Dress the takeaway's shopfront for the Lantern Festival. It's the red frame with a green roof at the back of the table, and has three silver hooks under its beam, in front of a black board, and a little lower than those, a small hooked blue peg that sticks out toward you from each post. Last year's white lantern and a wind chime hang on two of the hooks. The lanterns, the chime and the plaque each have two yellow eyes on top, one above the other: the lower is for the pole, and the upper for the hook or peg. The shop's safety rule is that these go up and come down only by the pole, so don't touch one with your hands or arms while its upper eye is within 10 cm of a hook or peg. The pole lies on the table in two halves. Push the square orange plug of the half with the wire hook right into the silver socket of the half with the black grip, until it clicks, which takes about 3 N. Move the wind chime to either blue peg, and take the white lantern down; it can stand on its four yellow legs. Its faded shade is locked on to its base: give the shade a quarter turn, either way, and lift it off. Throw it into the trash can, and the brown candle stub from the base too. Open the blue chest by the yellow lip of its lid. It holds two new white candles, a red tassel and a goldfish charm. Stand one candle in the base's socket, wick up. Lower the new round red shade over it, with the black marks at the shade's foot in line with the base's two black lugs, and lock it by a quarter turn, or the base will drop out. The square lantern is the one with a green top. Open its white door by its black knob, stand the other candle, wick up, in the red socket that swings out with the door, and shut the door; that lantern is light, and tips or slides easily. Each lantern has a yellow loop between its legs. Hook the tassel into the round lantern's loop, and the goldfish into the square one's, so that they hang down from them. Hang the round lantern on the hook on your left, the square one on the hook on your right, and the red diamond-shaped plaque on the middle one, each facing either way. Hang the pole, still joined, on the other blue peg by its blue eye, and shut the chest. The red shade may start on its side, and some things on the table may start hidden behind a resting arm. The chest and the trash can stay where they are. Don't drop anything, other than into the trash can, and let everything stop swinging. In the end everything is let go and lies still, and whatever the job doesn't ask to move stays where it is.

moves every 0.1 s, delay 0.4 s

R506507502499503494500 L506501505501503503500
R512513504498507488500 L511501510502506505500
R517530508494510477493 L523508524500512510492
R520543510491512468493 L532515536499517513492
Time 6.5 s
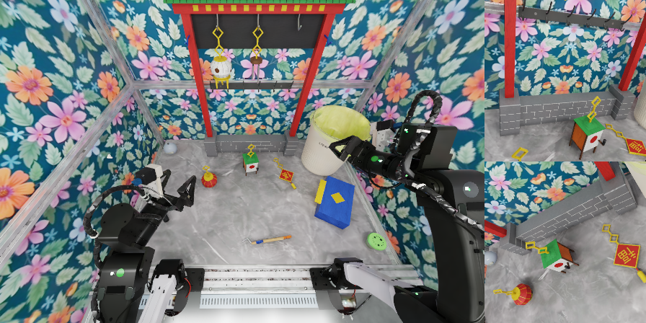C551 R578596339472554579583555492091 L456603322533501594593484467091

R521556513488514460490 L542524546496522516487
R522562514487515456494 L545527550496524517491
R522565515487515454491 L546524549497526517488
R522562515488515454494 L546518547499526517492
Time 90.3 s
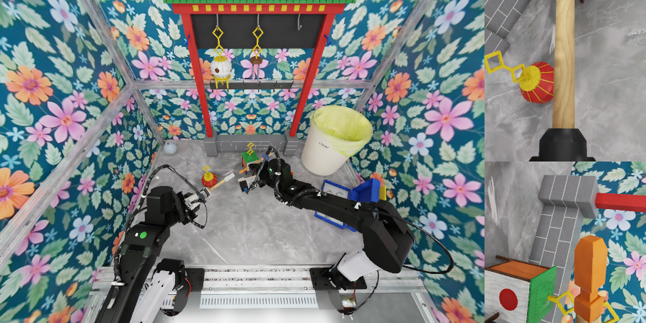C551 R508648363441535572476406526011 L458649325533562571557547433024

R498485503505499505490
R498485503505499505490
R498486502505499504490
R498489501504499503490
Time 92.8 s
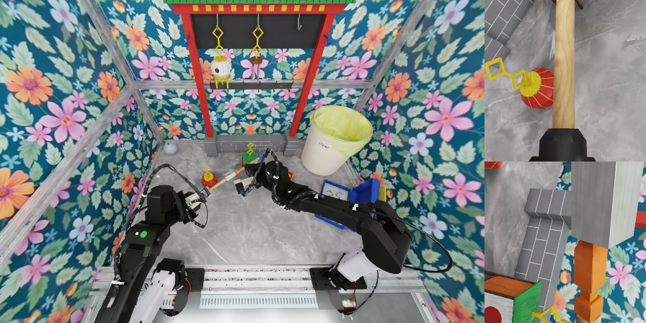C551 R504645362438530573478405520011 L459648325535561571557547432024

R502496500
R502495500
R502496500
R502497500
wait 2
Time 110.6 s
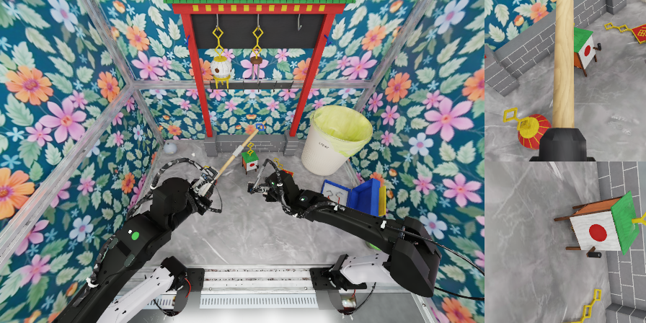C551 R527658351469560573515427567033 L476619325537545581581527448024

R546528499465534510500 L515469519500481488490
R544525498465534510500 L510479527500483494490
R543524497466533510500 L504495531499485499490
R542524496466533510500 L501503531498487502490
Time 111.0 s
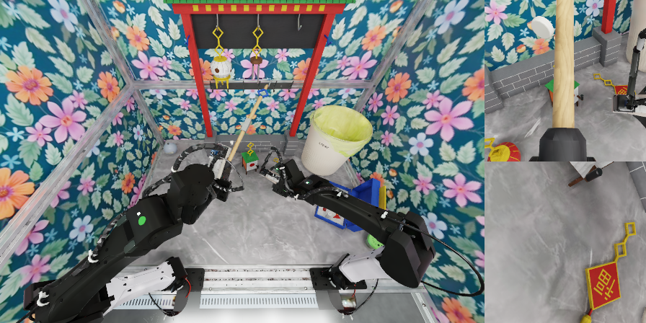C551 R543663356488578562548450572033 L490599327534536587592506461024

R540522497468530509500 L497507520498491503490
R537519500471528509500 L495506511499494503490
R526514501479520507500 L494504504500496502490
R518509501485513505500 L494503503500496502490
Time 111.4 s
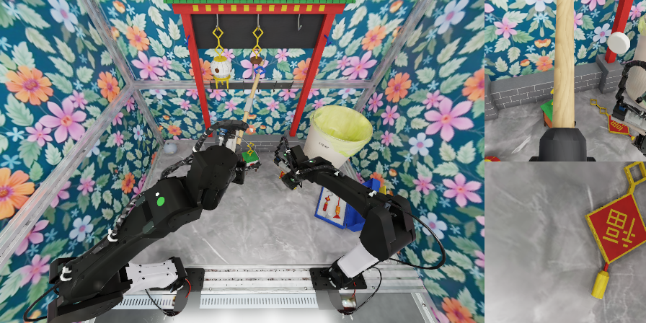C551 R558670360499593538577477560033 L497590334527533591596498473024

R507504497490506503500 L494503503500496502490
R501500496494502502500 L494503503500496502490
R499500494495500501500 L495503503500496501490
R500500494496500501500 L497503503
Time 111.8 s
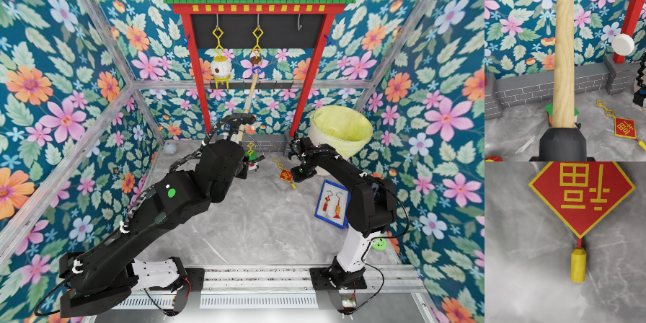C551 R571677365499599516592494538033 L497591337523534591597498476024

R500500495496500501500 L498503502
R500500496497500501500 L500503501
R500500497 L501503501
R501501498 L502504501
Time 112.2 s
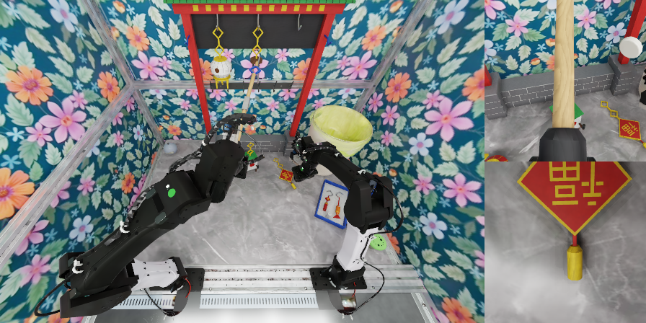C551 R572677365498599512594497535033 L496591337521534592598499478024

L502503501
L502503500
L501502500
hold
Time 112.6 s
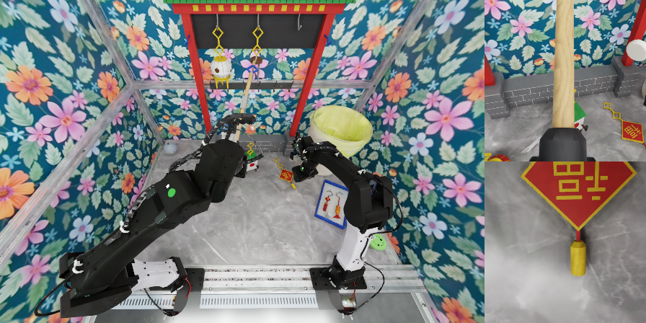C551 R572677364498599510594499535033 L495591338519534592598499480024

hold
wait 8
L500496501
L500493502501500499490
L500493502
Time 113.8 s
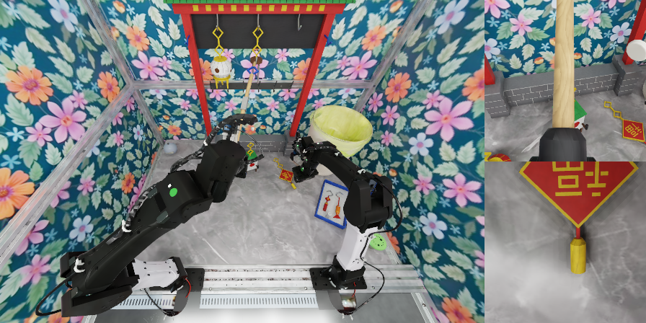C551 R572677364497600509594499534033 L496592338519534592598500480024

L500491501
L499490500
L499490500
L500490500
L500490499
L500492499
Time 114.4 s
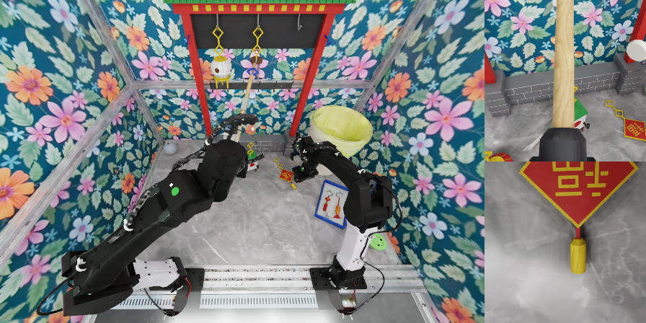C551 R572677364497600509594499534033 L496592339518535592598500481024

L501496500
hold
hold
hold
hold
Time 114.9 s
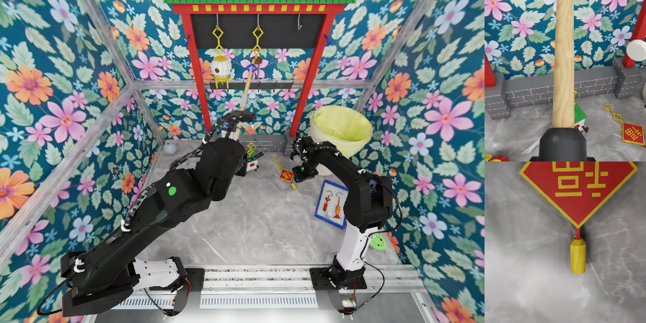C551 R572677364497600509594499534033 L495590338519533592598499481024

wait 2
L502498503
L503497506501499499490
L505497510
L507498512500498500490
L508497514
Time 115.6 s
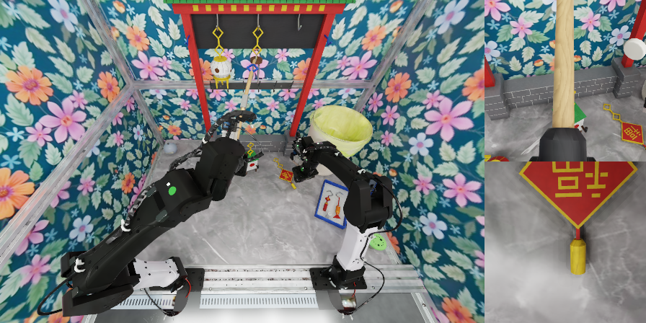C551 R572677364497600509594499534033 L496590339519533592598499480024

L509496514500498499490
L507496512
L507493511501498498490
L506491509
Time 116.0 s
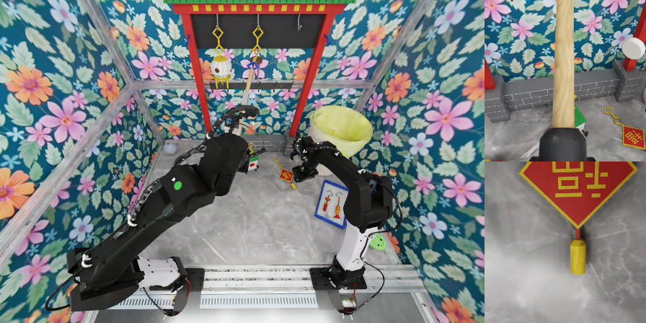C551 R572677364497600509594499534033 L497589342518533593598499481024

L506491508502499498490
L504490507502499498490
L503490505502499498490
L502492504
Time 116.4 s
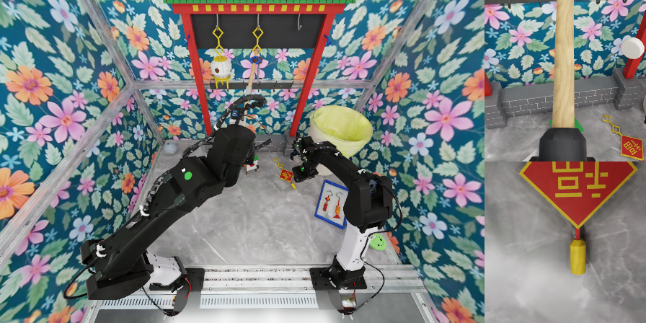C551 R572677364497600509594499534033 L500587346517532593599498483024

L501495502
hold
hold
hold
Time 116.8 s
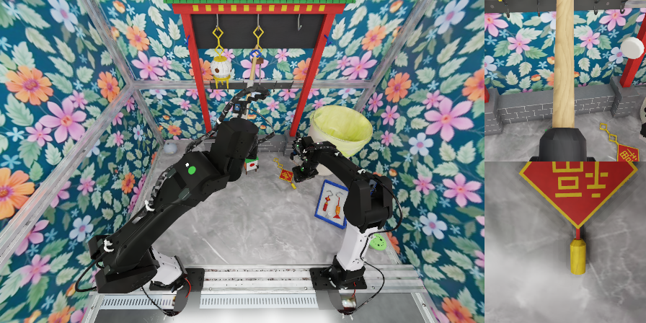C551 R572677364497600509594499534033 L502584349517530594599496484024

hold
hold
hold
hold
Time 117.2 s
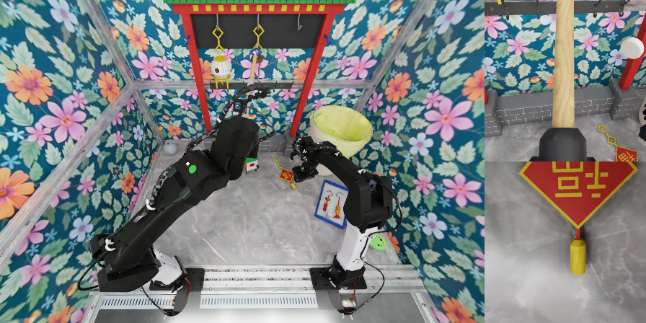C551 R572677364497600509594499534033 L502584349517530594599496484024

hold
L501497498501500499490
L502495496
L500492491502502498490
L498490487502502497490
L494492480502503497490
L491493473502504497490
L489495468502505498490
L491496467502506498490
L503500473501507499490
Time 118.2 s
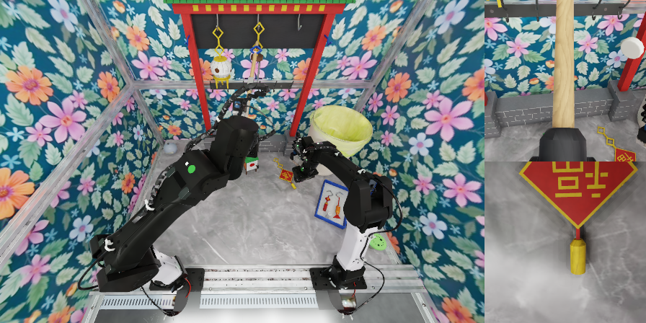C551 R572677364497600509594499534033 L502582348518529594598495483024

L514505480500507500490
L530509487499508502490
L540514491499509504490
L532512495499507503490
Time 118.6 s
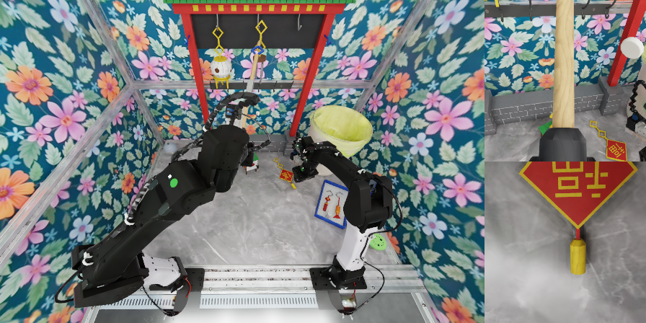C551 R572677364497600509594499534033 L500581339524527593597494477024

L534509496499507502490
L535504493500508501490
L536500491500509500490
L541503492500511501490
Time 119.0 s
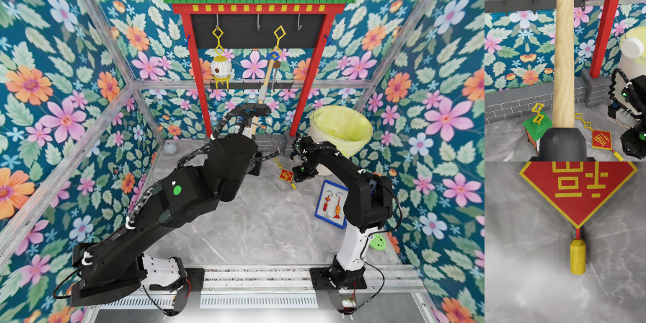C551 R572677364497600509594499534033 L508583335531529590595496469024

L540505494499510501490
L533503495499509500490
L529501499499508500490
L523498503500506500490
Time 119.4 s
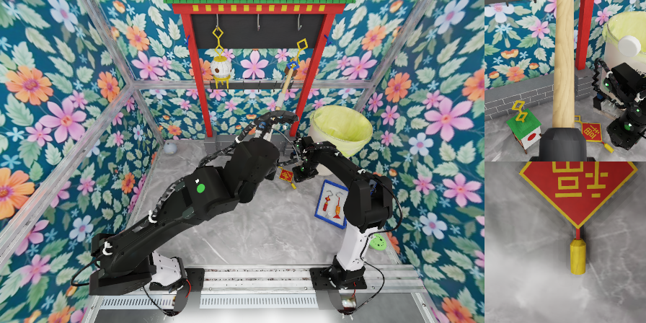C551 R572677364497600509594499534033 L519586334536532588593499462024

L518496504500504499490
L514497505500503500490
L510498506
L507498507
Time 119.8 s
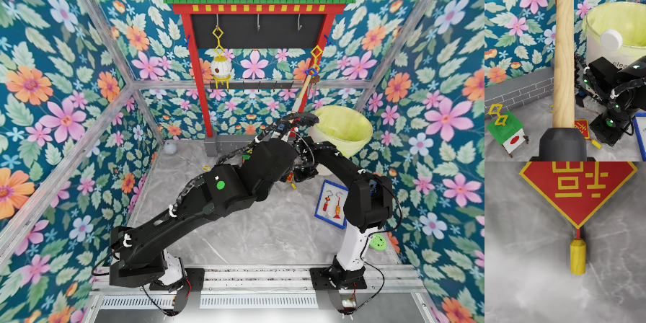C551 R572677364497600509594499534033 L528588334541534585590500456024

L505499507
L504501505
L504500505499501500490
L505499506499501499490
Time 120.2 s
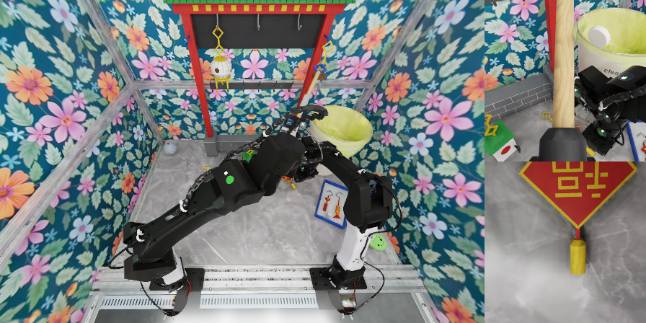C551 R572677364497600509594499534033 L533587337543533584589500454024

L504499504
L503501502
L502503499
L503502498
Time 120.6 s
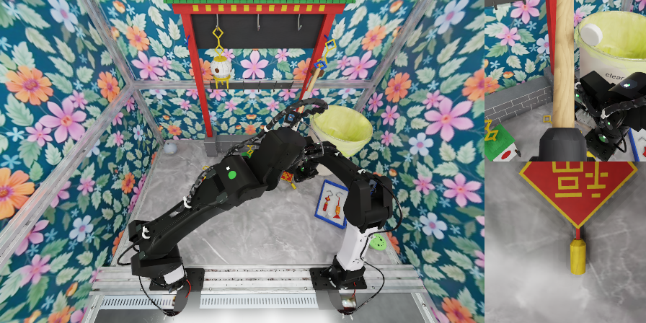C551 R572677364497600509594499534033 L534586339543532584589500454024

L502502499
L502502499
L502502499
L502502499
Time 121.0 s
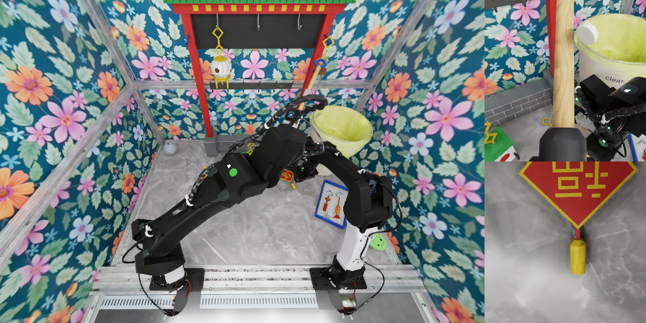C551 R572677364497600509594499534033 L534585340543532584589499455024

hold
hold
hold
hold
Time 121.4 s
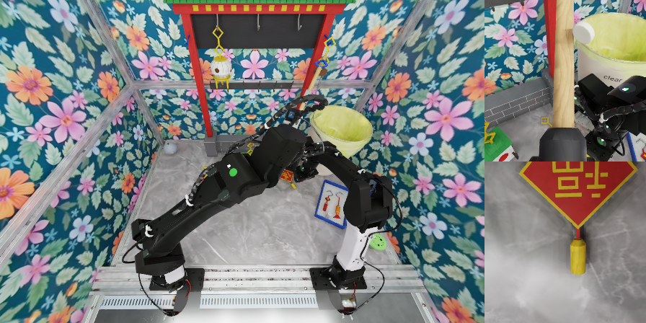C551 R572677364497600509594499534033 L534585340544533584589499454024

hold
L503502503
L505502506500499500490
L508503508
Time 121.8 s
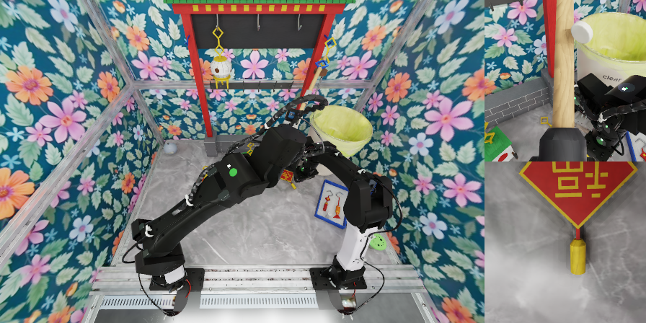C551 R572677364497600509594499534033 L534585340544533583588499453024

L508501510
L504498507
L502495506502498498490
L501494506502498498490
L502494507502498498490
L504494509502498498490
